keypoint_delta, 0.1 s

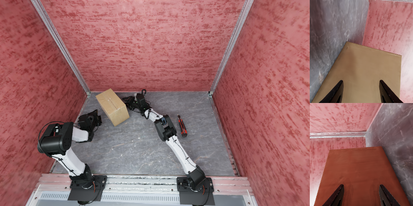R -268 793 701, -89 14 44, 12 99 -8, 54. L -453 786 577, -4 31 95, -16 -94 30, 55. Camera 878, -2 76 65, 100 3 0

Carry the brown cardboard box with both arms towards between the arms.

R500500500500505500500496501 L500500500501504499500495502
